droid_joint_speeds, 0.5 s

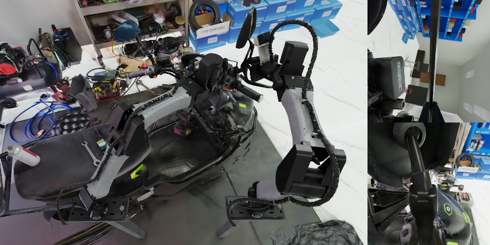R joints -9 81 75 -19 -33 -15, 432 -264 438, 83 42 -35, 46 -89 1, 12. L joints -49 134 123 1 -20 -100, 488 -193 394, 86 -48 -17, 20 1 98, 5. Camera -166 -31 950, 55 0 -83, -1 -100 -1

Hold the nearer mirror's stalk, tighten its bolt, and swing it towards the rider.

[0.00, 0.00, 0.00, 0.00, 0.00, 0.00, 1.00, 0.16, 0.28, 0.42, -0.03, 0.85, 0.01, 1.00]
